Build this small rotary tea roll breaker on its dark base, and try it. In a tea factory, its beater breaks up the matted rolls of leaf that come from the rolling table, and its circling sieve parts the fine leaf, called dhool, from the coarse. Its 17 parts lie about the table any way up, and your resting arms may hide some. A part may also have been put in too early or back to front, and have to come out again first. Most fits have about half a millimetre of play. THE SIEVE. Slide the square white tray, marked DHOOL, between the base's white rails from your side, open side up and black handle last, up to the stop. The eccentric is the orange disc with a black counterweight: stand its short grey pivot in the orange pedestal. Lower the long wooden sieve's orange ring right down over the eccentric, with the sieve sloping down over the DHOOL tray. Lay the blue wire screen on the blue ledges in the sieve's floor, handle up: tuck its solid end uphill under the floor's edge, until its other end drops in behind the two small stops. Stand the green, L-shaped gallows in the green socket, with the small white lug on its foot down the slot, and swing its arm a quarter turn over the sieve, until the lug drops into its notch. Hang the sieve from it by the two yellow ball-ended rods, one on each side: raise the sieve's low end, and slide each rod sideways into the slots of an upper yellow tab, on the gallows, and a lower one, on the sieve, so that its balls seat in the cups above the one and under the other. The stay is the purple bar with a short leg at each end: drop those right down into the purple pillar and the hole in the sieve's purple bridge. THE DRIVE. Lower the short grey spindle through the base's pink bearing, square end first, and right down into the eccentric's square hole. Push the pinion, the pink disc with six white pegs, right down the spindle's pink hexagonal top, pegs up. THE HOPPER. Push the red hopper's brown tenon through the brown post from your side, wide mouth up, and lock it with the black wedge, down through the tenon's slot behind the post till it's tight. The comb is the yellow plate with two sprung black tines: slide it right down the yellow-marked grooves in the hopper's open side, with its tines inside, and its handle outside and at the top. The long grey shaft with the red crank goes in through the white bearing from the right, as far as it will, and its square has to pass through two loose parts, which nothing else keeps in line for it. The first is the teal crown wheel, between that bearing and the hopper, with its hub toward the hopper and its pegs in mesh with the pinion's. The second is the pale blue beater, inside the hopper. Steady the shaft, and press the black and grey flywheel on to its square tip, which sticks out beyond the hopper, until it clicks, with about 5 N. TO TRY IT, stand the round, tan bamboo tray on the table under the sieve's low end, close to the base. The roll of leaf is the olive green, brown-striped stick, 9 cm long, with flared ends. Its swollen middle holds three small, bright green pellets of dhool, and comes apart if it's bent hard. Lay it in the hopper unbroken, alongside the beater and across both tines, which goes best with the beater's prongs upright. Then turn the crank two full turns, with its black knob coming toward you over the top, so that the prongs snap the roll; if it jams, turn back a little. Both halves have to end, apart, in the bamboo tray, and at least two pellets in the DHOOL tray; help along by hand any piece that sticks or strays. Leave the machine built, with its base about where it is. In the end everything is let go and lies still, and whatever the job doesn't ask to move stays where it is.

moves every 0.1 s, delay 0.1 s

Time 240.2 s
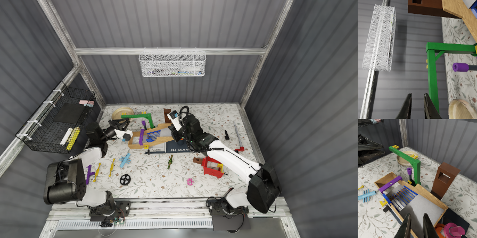C551 R487659362435542564570500571016 L427666379563510577502599486014

L502487490488495501500
L501484491488494501500
L501483491488494501500
L501484491487494502500
L501485491486493502500
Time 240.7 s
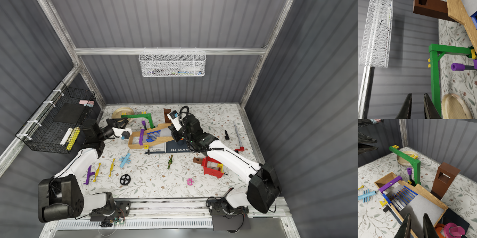C551 R487659362435542564570500571016 L427660375558519579502597475014

L501484492484493503500
L501484493482492504500
L500486498479491505500
L500490500477489507500
L499501508474489509500
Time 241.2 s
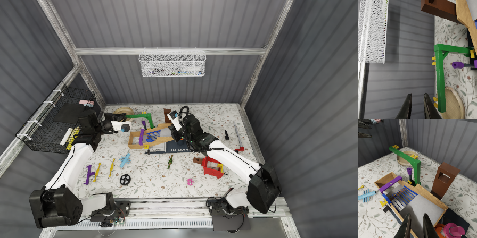C551 R487659362435542564570500571016 L428650376551532580501593462014

L498513514471488510500
L496525521470488511500
L495529524471488512500
L494530523474490512500
L494528521477491512500
